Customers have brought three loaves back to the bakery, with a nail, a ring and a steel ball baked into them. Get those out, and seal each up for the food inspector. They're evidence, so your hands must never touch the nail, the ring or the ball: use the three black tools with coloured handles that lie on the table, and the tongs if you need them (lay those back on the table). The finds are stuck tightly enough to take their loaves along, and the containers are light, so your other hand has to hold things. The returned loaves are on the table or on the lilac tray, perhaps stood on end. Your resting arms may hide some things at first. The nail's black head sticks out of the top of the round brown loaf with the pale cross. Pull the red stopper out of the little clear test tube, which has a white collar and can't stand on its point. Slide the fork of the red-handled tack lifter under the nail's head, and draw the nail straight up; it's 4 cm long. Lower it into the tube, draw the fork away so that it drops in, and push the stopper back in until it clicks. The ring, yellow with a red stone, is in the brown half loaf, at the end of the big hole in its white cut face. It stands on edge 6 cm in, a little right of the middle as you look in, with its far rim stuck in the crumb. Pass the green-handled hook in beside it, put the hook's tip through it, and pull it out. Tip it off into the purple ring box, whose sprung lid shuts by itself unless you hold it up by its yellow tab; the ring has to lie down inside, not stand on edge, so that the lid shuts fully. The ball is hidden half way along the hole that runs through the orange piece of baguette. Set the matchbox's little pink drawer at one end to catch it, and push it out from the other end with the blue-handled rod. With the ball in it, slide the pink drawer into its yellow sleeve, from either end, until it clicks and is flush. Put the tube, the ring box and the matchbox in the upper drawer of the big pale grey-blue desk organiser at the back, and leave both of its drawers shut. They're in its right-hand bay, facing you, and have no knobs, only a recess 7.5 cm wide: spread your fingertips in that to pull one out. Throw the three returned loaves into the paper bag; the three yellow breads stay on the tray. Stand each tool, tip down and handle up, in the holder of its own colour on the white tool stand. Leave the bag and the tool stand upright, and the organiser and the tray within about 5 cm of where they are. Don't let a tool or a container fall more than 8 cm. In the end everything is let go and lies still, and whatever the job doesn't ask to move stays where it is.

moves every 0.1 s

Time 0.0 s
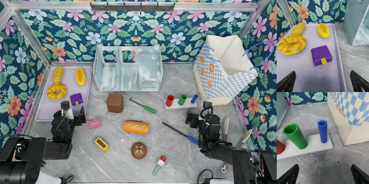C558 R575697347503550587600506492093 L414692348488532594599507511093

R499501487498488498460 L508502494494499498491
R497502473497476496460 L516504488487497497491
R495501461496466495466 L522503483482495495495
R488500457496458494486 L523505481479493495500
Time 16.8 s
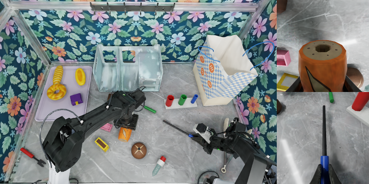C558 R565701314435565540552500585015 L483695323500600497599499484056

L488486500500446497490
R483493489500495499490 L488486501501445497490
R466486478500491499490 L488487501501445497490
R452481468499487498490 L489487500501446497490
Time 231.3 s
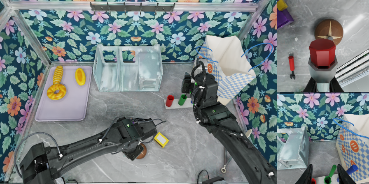C558 R552638363505534594600498495045 L487684294500600501572501430021

R487501503510502502500 L465491509498506501490
R487503506510503502500 L466497508499507500490
R485508507510503502500 L465504508499508500490
R478517508509502502500 L458508511498508501490
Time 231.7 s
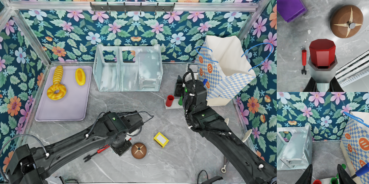C558 R546645364503530595600498497045 L475683297497600499568501427021

R485511506508502502500 L470504511499506499490
R486508507509502502500 L473507511500507498490
R485506507510503503500 L472512512501508498490
R479513507510502503500 L465516514500509498490
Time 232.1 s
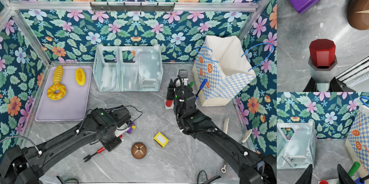C558 R539654365502528596600498499045 L465687301496600498565501424021

R483511506508502502500 L472512513501507498490
R485511506508502503500 L473512513501508497490
R484508507510502503500 L472513514502509497490
R479514507510502503500 L465517516502509498490
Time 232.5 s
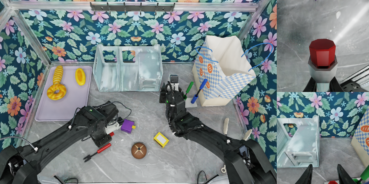C558 R532664367500526597600498500045 L455691306496600497561500421021

R483511505508502503500 L473513513502507498490
R483510505508502503500 L477513512502508498490
R483509506509502503500 L478514512502508498490
R478516507509501503500 L474518513501508498490
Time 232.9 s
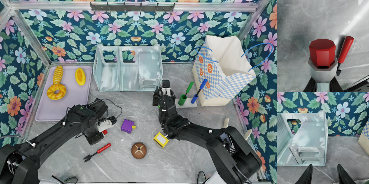C558 R525673368499524597600498502045 L446696310497600498557500418021

R484512505507501502500 L479514509501506498490
R485510506508502502500 L486515507501506499490
R483508508510502503500 L490518505501505499490
R479513509509502503500 L490522504500504499490
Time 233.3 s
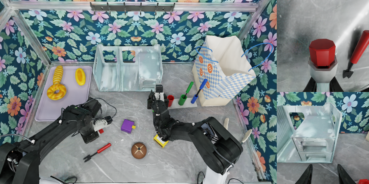C558 R519683369497522597600498503045 L441700312497600499554501416021

R480513512509501502500 L492523502
R484501515510501503500 L496521501
R488492517512502504500 L499519501
R490490515511502504500 L499516501
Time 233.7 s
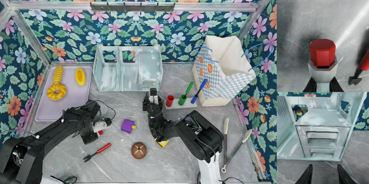C558 R514691372496519598600498505045 L440705312497600499552500415021

R494490514509502503500 L499511500
R496490512508502502500 L498507499
R498490512508502502500 L498505498
R499491513507502501500 L498505497
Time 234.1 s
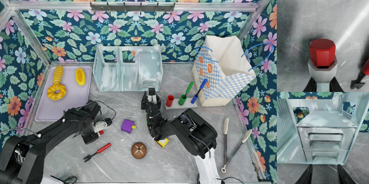C558 R512692374495515599600499505045 L440706313498600500552501414021

R499493513506502501500 L497505497
R499492513506502501500 L497505496
R501491512506502501500 L498504497
R502491510505502501500 L499502498
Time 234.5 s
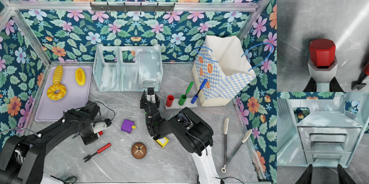C558 R511693376495513599600499505045 L439707313497600499552501415021

R502491508505502501500
R501490507504501501500
R501490506504501501500
R502490505504501501500
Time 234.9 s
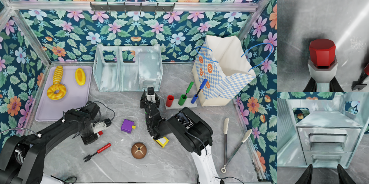C558 R512693376496513599600499505045 L439708313497600499552501415021

R502490505504502501500
R501492505503501501500
R501495503
R502498501
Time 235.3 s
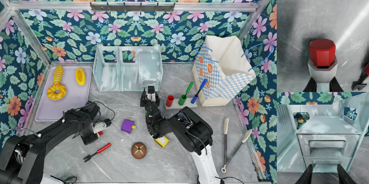C558 R512691378496509599600500504045 L439708313497600499552501415021

hold
hold
hold
hold
R501502504 L500500500500500500519
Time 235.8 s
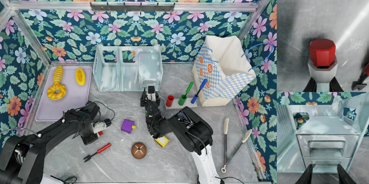C558 R512691378496509599600500504045 L439708313497600499552501415023

R502502509 L500500500500500500519
R502502513500500501500 L501489500500500500514
R501502514 L501479500
R499503509 L501478501
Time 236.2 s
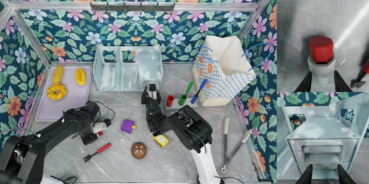C558 R514690382499508600600501501045 L439706312497600498552500415039

R497504507 L502473503
R496505506 L502474502
R496505506 L501475501
R498506506 L501477501
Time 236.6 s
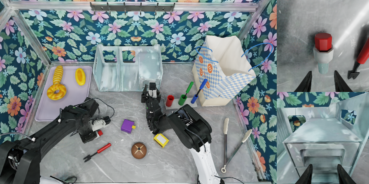C558 R513690383498507600600502502045 L439700313497600499552501415039

R498506504 L501482500
R497506506 L501487500
R496505507 L502490501
R496505507 L502491502
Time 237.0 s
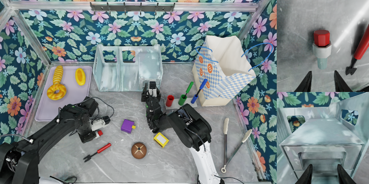C558 R513690385498507600600502502045 L439699312497600498552500415039

R497505508 L503491504
R497506508498499499500 L503492503
R497507508498499499500 L502495502
R497507505497498499500 L501498500
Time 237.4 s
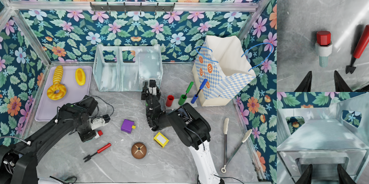C558 R513690388498507600600502501045 L439696313497600500552501415039

R497506502497498498500
R498505501497498499500
R497504501
R497503501
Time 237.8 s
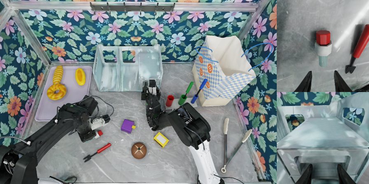C558 R513691388498508600600501502045 L439696313497600499552501415039

R498502501
hold
hold
hold
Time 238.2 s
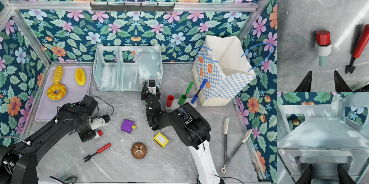C558 R513691388497509600600501503045 L439696313497600499552501415039

hold
R500501499500500500530
R500501499500500500530
R501501499499501500516
